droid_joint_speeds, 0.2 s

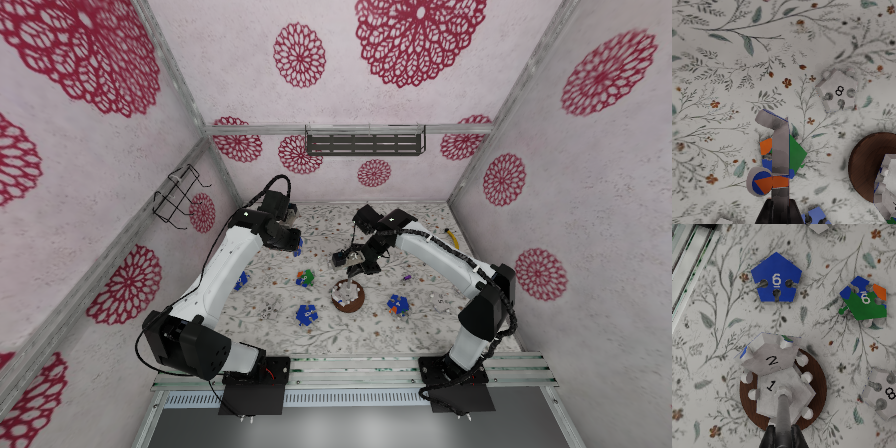R joints 39 106 101 -74 -32 -68, 238 12 197, -21 50 -84, 93 37 -1, 9. L joints -15 87 87 -66 5 -4, 331 202 228, 38 -18 -91, -22 -97 10, 8. Camera -56 59 799, 64 0 -77, 0 -100 0

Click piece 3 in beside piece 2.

[0.07, -0.28, -0.37, 0.41, 0.17, 0.67, 1.00, 0.00, 0.00, 0.00, 0.00, 0.00, 0.00, 1.00]
